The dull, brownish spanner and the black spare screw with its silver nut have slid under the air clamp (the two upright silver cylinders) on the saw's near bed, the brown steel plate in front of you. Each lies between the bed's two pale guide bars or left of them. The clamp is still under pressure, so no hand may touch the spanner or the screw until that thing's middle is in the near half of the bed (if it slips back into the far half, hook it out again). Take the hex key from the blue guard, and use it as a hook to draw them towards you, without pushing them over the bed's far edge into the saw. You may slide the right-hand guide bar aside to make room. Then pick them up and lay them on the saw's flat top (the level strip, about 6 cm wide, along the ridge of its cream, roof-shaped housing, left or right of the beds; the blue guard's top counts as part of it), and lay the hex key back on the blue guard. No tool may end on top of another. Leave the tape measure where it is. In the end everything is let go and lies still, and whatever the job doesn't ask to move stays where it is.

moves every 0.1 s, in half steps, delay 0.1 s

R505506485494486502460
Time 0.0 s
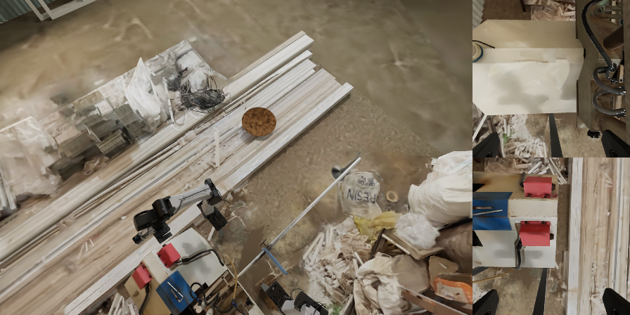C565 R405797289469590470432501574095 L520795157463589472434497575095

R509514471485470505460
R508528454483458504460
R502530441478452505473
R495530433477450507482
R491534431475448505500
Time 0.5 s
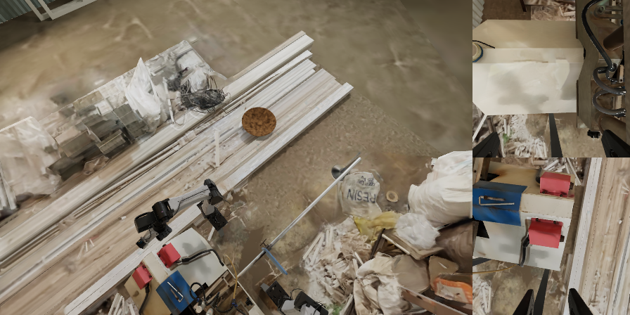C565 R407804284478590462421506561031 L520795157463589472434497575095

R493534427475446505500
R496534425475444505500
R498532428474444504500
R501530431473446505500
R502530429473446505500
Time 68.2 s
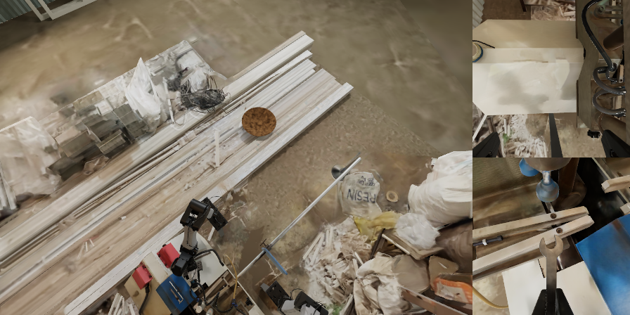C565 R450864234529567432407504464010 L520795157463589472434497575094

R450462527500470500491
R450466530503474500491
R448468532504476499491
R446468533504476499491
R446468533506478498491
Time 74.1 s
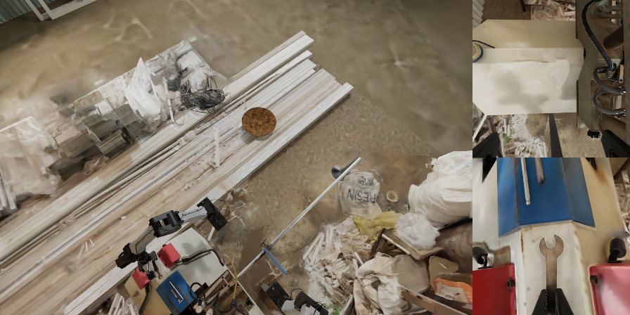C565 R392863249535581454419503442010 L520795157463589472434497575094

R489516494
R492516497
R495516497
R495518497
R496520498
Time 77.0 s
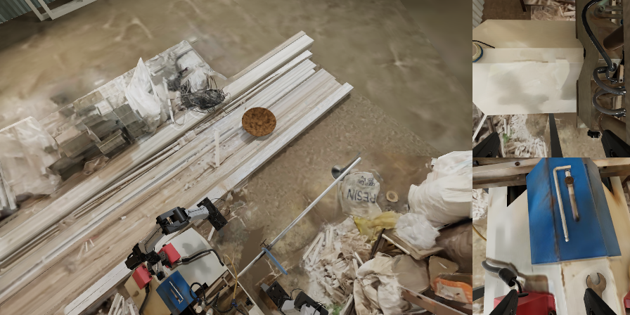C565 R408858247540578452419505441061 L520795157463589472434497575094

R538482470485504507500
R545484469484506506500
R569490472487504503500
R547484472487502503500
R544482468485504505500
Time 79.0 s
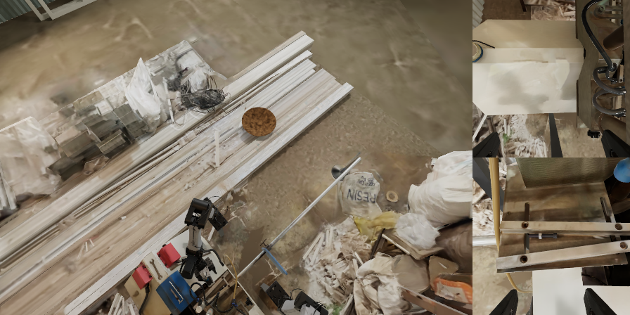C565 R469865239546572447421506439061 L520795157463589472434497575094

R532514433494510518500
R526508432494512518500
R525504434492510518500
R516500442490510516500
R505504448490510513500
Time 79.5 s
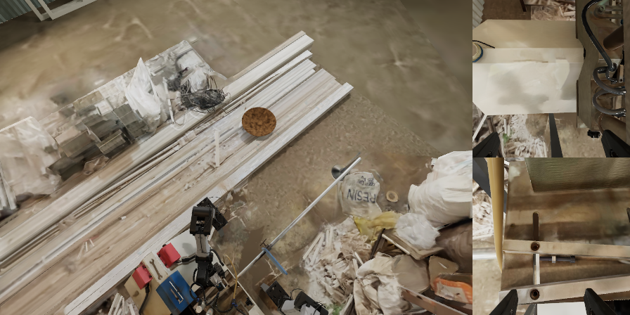C565 R480870233542577452421504438061 L520795157463589472434497575094

R500504448488510510500
R497502447487510509500
R495498457488508508500
R491492465487506506500
R490490469487506506500
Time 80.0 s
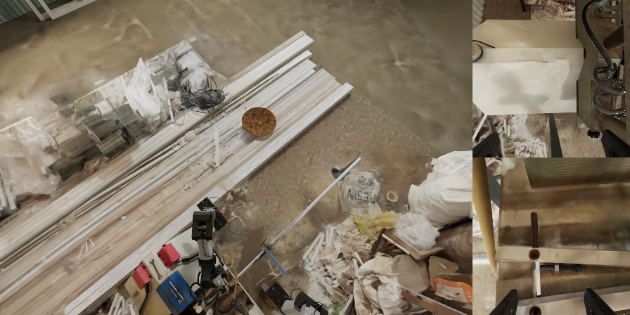C565 R482875232539580453420504440061 L520795157463589472434497575094

R489494475488506505500
R487498479490506506500
R489498481490506506500
R487498482491506505500
R489498481491506505500
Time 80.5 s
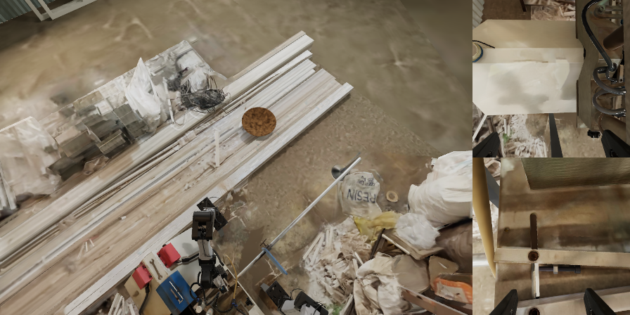C565 R482874231539579453420503440061 L520795157463589472434497575094

R489498481490506506500
R489498481490504506500
R489498481490506506500
R487496479491506505500
R487496479491506505500
R487496479492506507500
R490496479492504507500
R490496479492504507500
R487496479492506507500
R487496479491506505500
R487496479490506506500
R487496479490504506500
R490496479491504505500
R490496479492504507500
R490496479492504507500
R489496478492504507500
R487496479490506506500
R489496478490506506500
R489496478490504506500
R487496479490506506500
R487496479492506507500
R487496479491504505500
R486496462490506513500
R486494446489506520500
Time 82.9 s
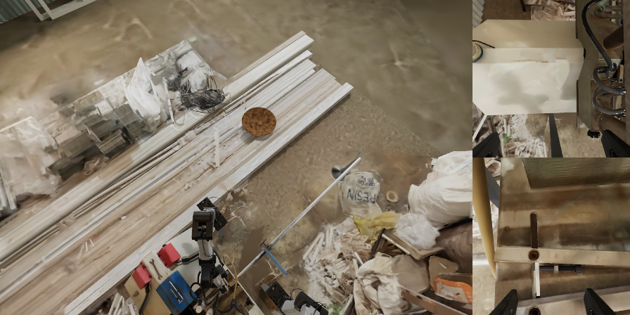C565 R482875232539579453420503440061 L520795157463589472434497575094

R489498444491506523500
R494500450495506522500
R493508464500506521500
R491514471504508520500
R491516474504508517500
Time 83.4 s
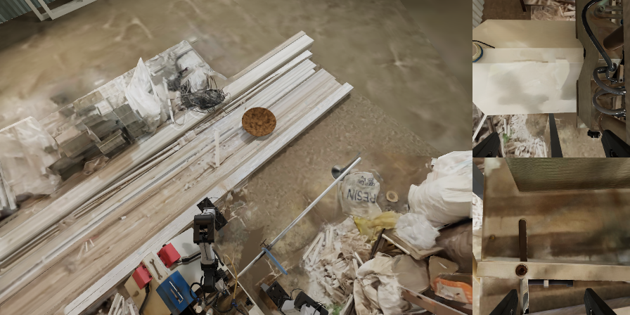C565 R483876227532583454420498440061 L520795157463589472434497575094

R491514471504506517500
R491512471503506516500
R494512471502506514500
R495510473500506513500
R494514471496506511500
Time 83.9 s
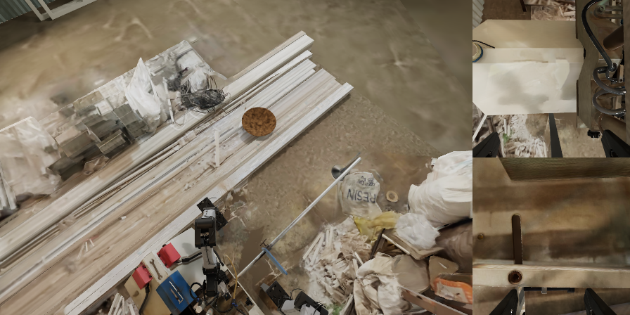C565 R483879226526588460420497441061 L520795157463589472434497575094

R496516477497504508500
R498518483495502507500
R498522489497502505500
R499524493498502504500
R502526499500500503500
R501526502
R501526502
R501526502
R501526502
R501526502
R501526502
R501526502
R501526502
R501526502
R498512501500500503505
R494496502497500503505
R493490504
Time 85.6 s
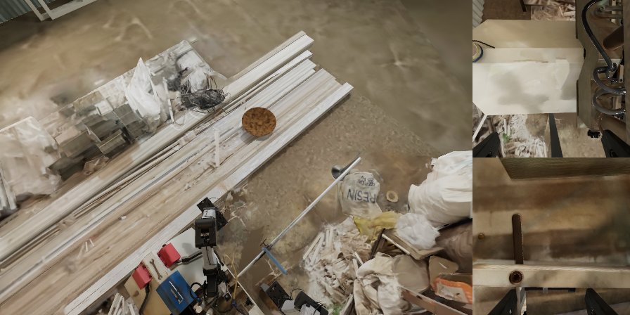C565 R483879226526589462420498441064 L520795157463589472434497575094

R488484508
R490488498493502504500
R493488482487502503500
R498496476487502503500
R502500472487502503500
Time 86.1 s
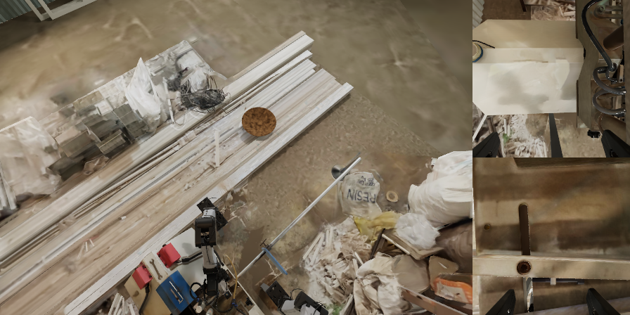C565 R483880229526590464420499440065 L520795157463589472434497575094

R501498462485502505500
R499496453485504505500
R499498450485504505500
R498498452485504507500
R497498463487504506500
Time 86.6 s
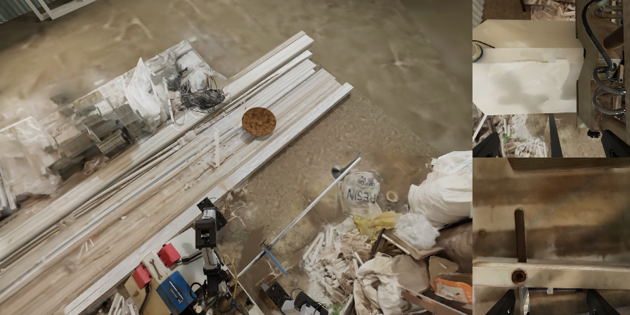C565 R483881227526589463420499440065 L520795157463589472434497575094

R498498473490504506500
R497500479491502505500
R498502483493502504500
R498506489495502504500
R499508496497502503500
R499508496
R499508496
R499508496
R499508496
R499508496
R499508496
R499508496
R499508496
R499508496
R494496490491502502500
R488484484486502502500
R485486486486502502500
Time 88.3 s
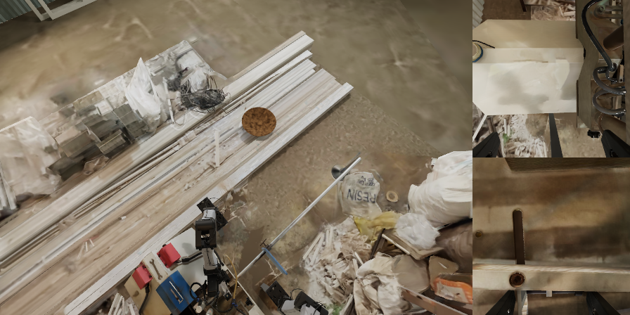C565 R483882227526589462420498440065 L520795157463589472434497575094

R482486492487502503500
R483486496490502503500
R479486500493502504500
R477488504493502504500
R475488505495504504500
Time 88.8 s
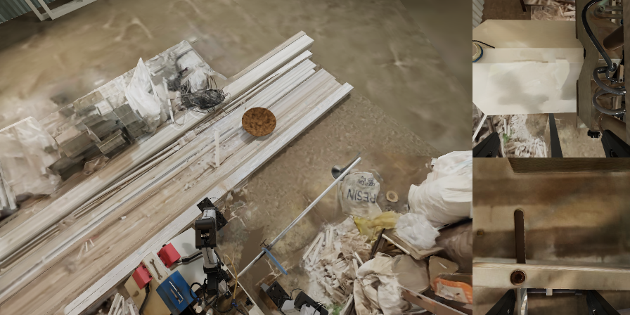C565 R483881227527587459420496439065 L520795157463589472434497575094

R480488496497504505500
R487488485498504507500
R488496486502506509500
R490502485506506510500
R490502479503506510500
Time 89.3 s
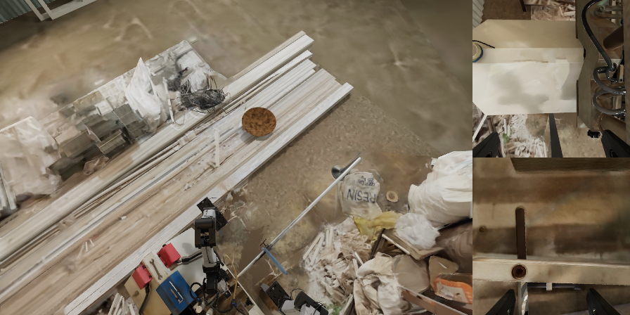C565 R483881228527588460421497439065 L520795157463589472434497575094

R493504474501506510500
R499504474498506507500
R501502473497506505500
R499502480497504505500
R498502486
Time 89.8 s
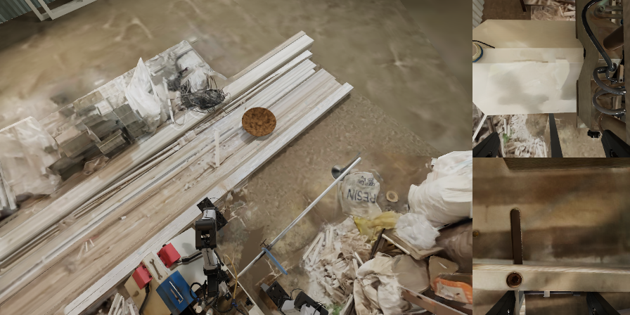C565 R483882227525589462420497440065 L520795157463589472434497575094

R499506490497502503500
R500506494
R500506494
R500506494
R500506494
R500506494
R500506494
R500506494
R500506494
R500506494
R500506494498502501495
R502504493497502503495
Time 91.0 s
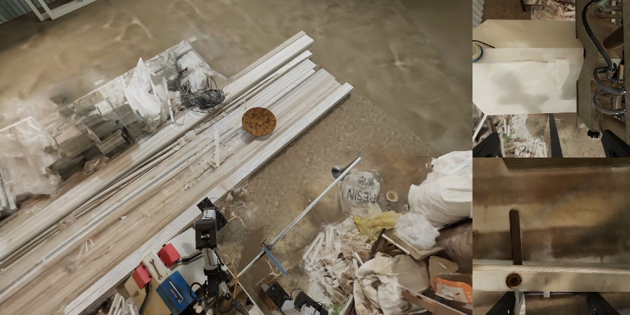C565 R483882227524589462420497441065 L520795157463589472434497575094

R503504492496502501492
R503504492496500501492
R505502493496500501492
R505502493497500500492
R508502493497498500492
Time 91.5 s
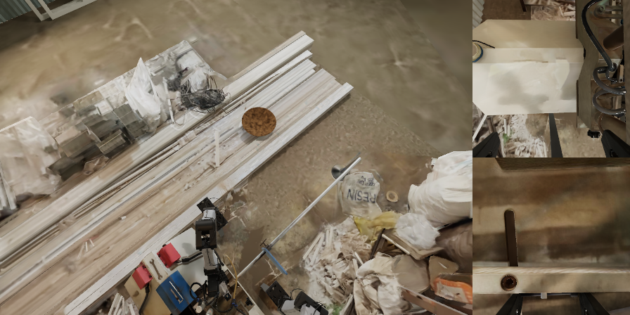C565 R482882226523589461419495442051 L520795157463589472434497575094

R508500493497498500492
R504486489490498498492
R503470482486496496495
R500464484483496493495
R500456487482496492506
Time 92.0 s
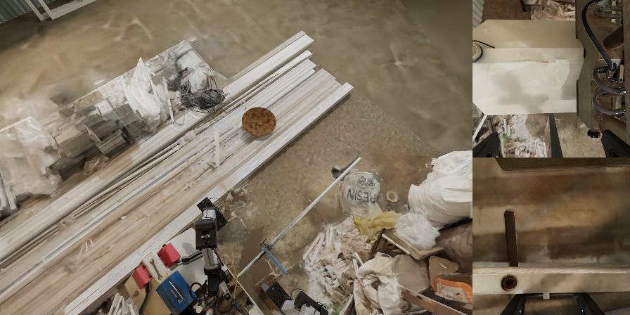C565 R483882226523589460419495442048 L520795157463589472434497575094

R498446491475496487500
R492436488470496486500
R487430485463498484500
R489428481459496483500
R495440475465496488500
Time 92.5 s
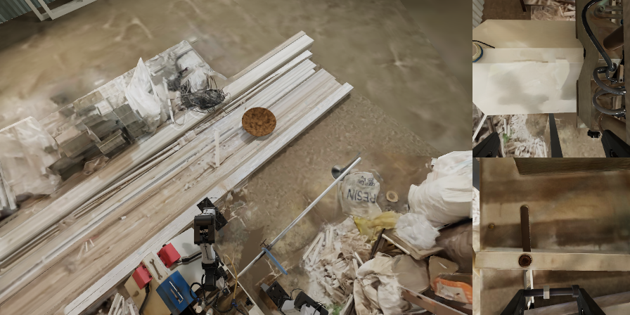C565 R482878230531584455419499442048 L520795157463589472434497575094

R499454472474496494500
R504464470480496499500
R502474477486498499500
R500480484490498501500
R500480484490498501500
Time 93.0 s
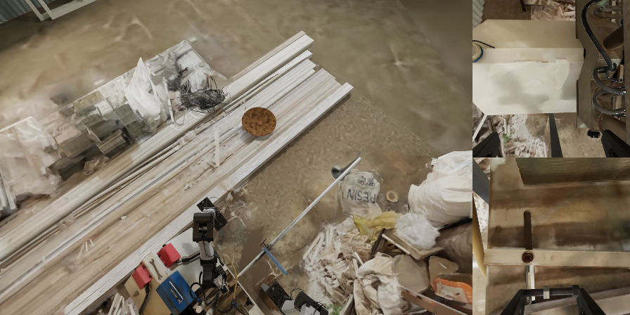C565 R482876231535580451419499441048 L520795157463589472434497575094

R498480483490498501500
R497480484490500501500
R497480484490500501500
R497480484490500501500
R497480484490498501500
R497480484490498501500
R497480484490498501500
R498480483490498501500
R498480483490500501500
R500480484490500501500
R500482484490500501500
R498482486493500501500
R497482487493500501500
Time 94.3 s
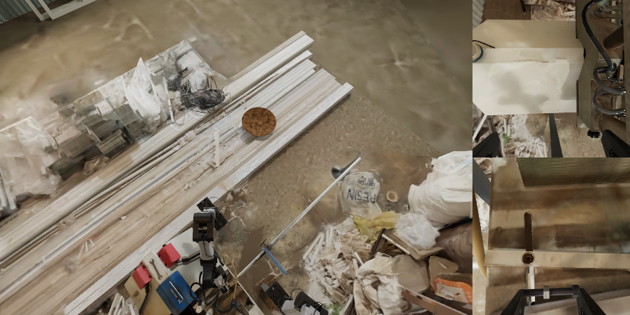C565 R482876230535580450419498441048 L520795157463589472434497575094

R497484487493500501500
R497484487493500501500
R498484489493500501500
R498484489493500501500
R500484487493500501500
R497484487493500501500
R497484487493500501500
R497484487493500501500
R500484487493500501500
R500482487493500501500
R498484489493500501500
R497484487493500501500
R475456495482504492500
R456426504473510481500
R433426518476514481500
R429438522481516487500
R433460526489514491500
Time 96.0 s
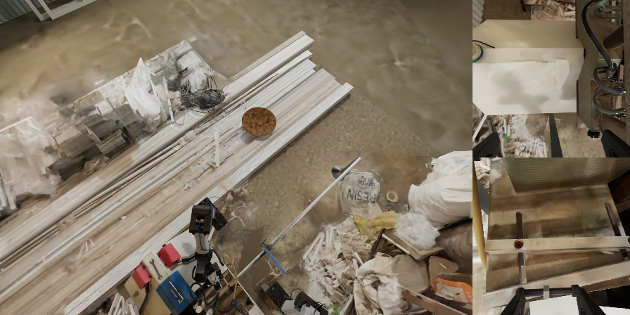C565 R476870233536574443416500446048 L520795157463589472434497575094

R457480524496506493500
R450482522500514494500
R443480520503520497500
R432478522504526499500
R420466508504536499500
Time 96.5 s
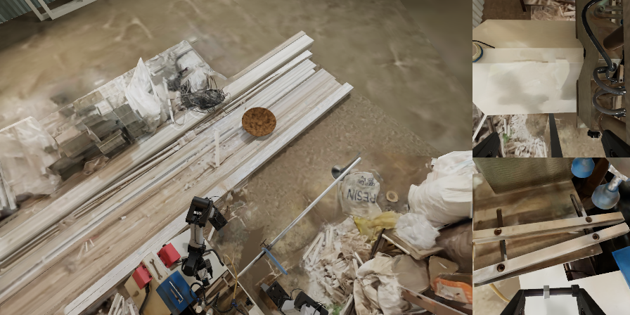C565 R462864237531570436409501458048 L520795157463589472434497575094

R417458495507542499500
R419460488510548499500
R419458483511552501500
R421472488517554501500
R422486496521556500500
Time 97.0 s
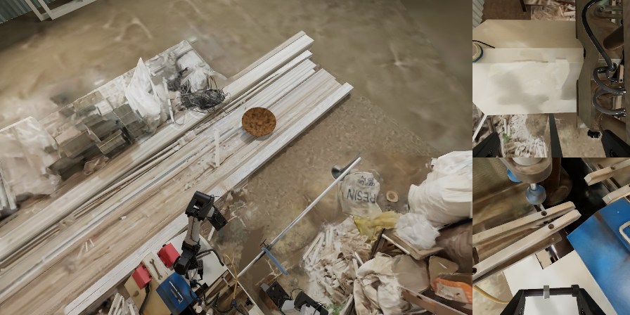C565 R449858236518572433403503478048 L520795157463589472434497575094

R421490497524558500500
R419492498524560500500
R419492498524560500500
R418494502524560500500
R419492504524560500500
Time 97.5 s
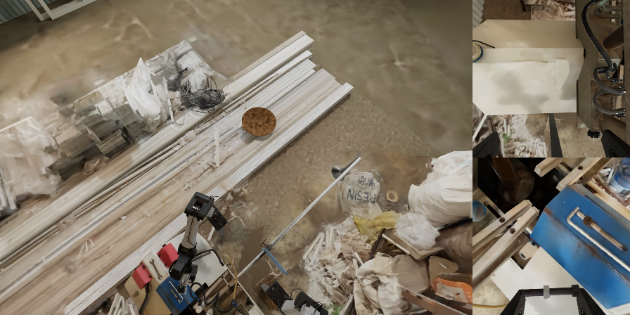C565 R437855234497580440401504511048 L520795157463589472434497575094

R419490504523560502500
R418490502523560502500
R416492504523560502500
R409500499521560503500
R407508496521560503500
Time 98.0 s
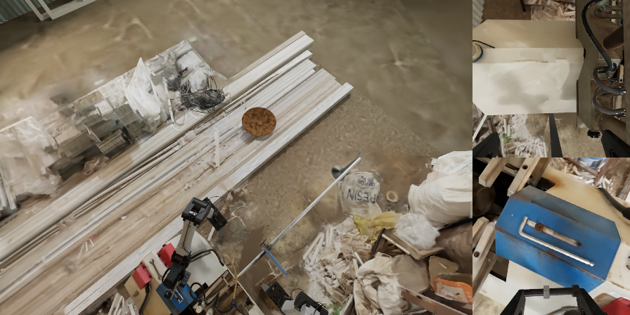C565 R425852232482586452408503539048 L520795157463589472434497575094

R411518489514552504500
R422520486510544505500
R433518486505536506500
R446510486501528507500
R459512493501520507500
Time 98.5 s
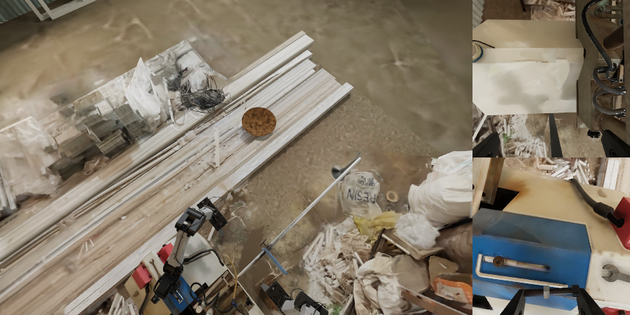C565 R412856228471589465422499562048 L520795157463589472434497575094

R467516499502516506500
R473518499502512506500
R473520499501510507500
R474518501502510509500
R476520502502510509500
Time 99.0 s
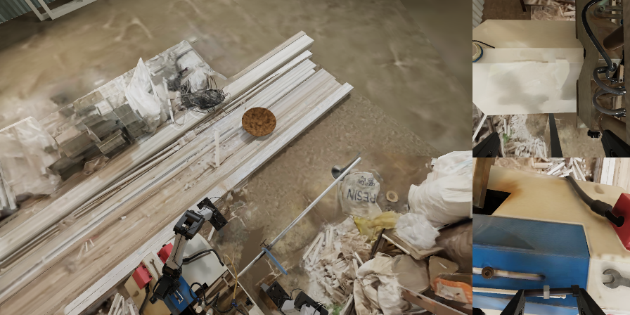C565 R410859227471590467425499566048 L520795157463589472434497575094

R478522505504510507500
R485520507504508505500
R491516508505506503500
R490514506505506503500
R490512506505506503500
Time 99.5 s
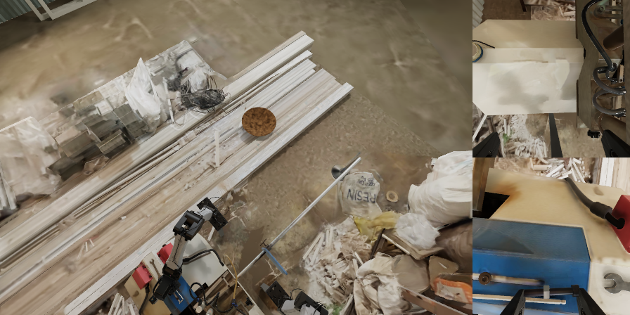C565 R409860227469589467425499566048 L520795157463589472434497575094

R490512506505506503500
R490512506505506503500
R490512506505506503500
R490512506505506503500
R490510506504504505500
R490504503
R493498501
R494498500
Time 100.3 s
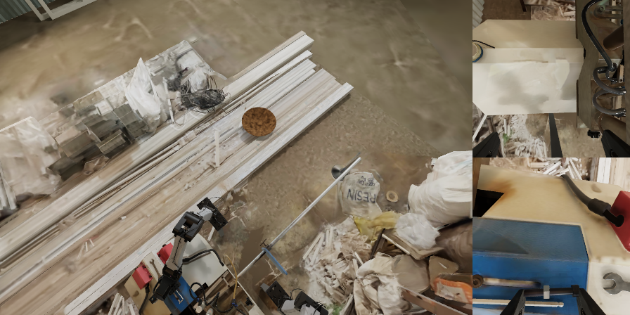C565 R409861228468590469426497567048 L520795157463589472434497575094

R496498501
R494498500
R497498500
R496498498
R497498500
R494498500
R494498500
R496498498
R496498498
R497498500
R497498500
R496498498
R494498500
R494498500
R497498500
R493504498
R490508495
R489510494
R489514494
R488512492
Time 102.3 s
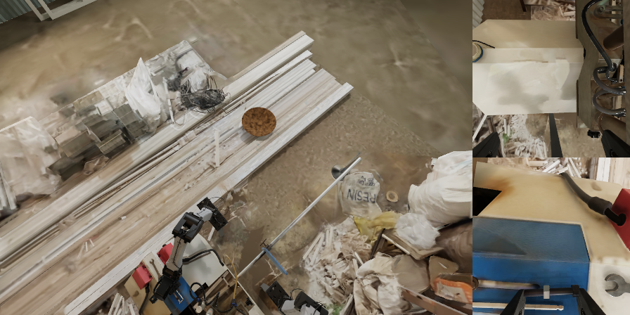C565 R409863228469590470426497568048 L520795157463589472434497575094

R488508492
R489510496
R490512498
R492512499
R493518501
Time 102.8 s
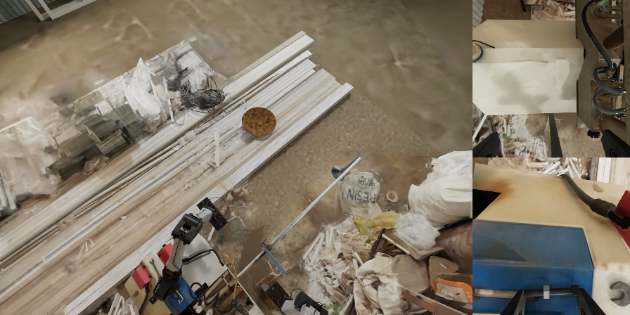C565 R408865227468590469426497568048 L520795157463589472434497575094

R494520502
R494518502
R500500500500500500500
R500500500
hold
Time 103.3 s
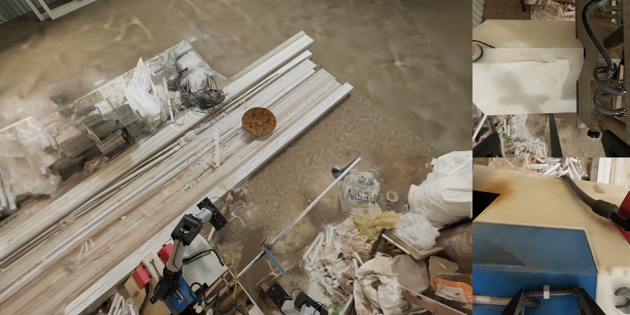C565 R407866226467589468427497568048 L520795157463589472434497575094

hold
R501500502500500500516
R501500502500500500516
R500500500500500500511
hold
hold
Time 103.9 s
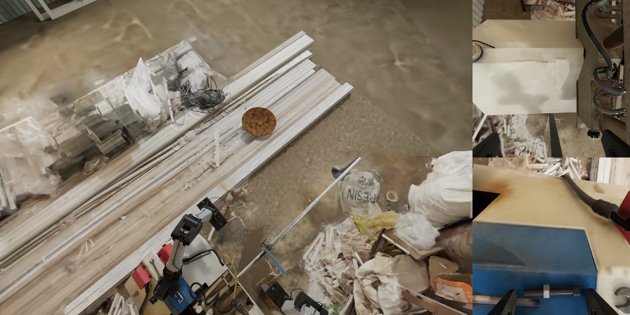C565 R407866226467589468427497568063 L520795157463589472434497575094

hold
R500462497498500501500
R502422496496500501500
R510400523497500500500
R517384551497500500500
R526370573
R530374587
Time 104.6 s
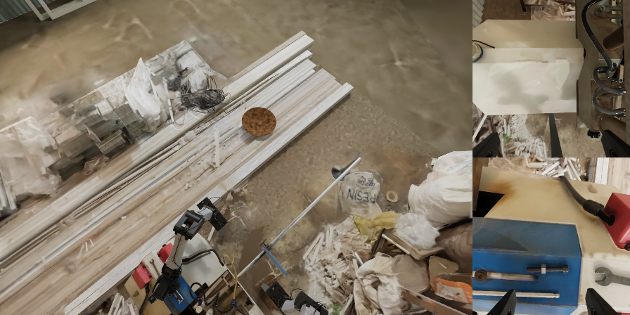C565 R409858228468590470427497568064 L520795157463589472434497575094

R522426565
R515474539
R509512516506496498500
R505518506
R503514503
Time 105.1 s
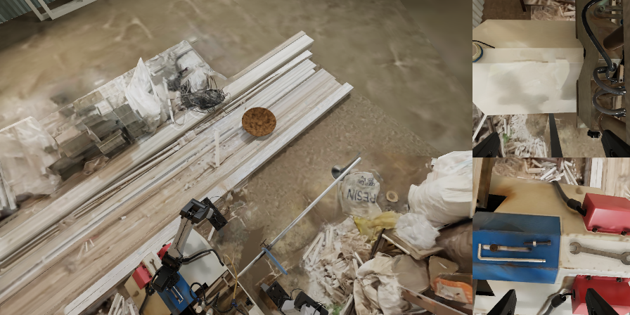C565 R411842237466589468428498569064 L520795157463589472434497575094

R503510500
R503506500
R503504500
R503504500
R503504500
R503504500
R503504500
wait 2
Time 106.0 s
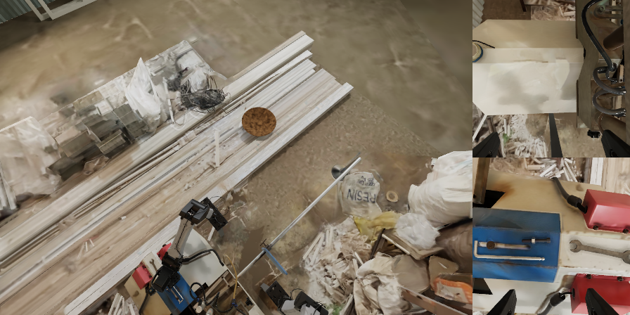C565 R411844238467589469427497568064 L520795157463589472434497575094

hold
hold
hold
hold
hold
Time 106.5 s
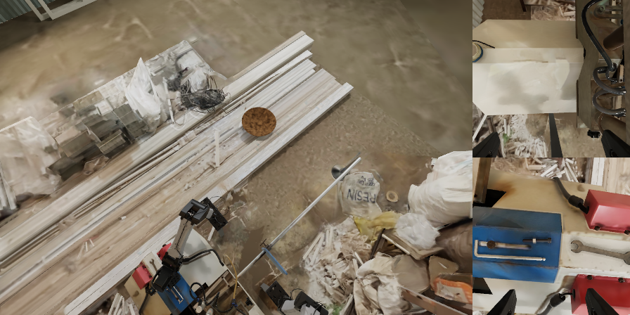C565 R411844237468589469426497568064 L520795157463589472434497575094

hold
hold
hold
hold
hold
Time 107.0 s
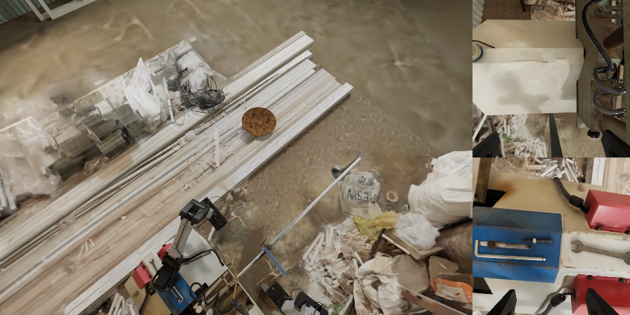C565 R411844237468589469426497568064 L520795157463589472434497575094

hold
hold
hold
hold
hold
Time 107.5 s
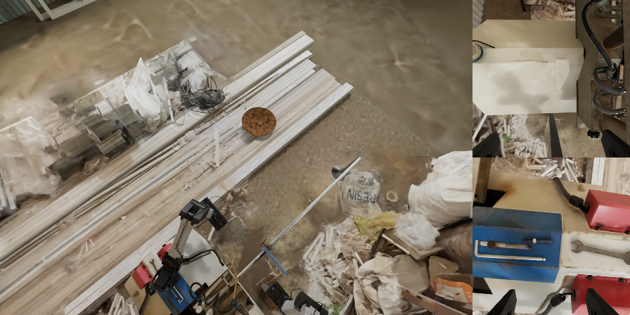C565 R411844237468589469426497568064 L520795157463589472434497575094

done
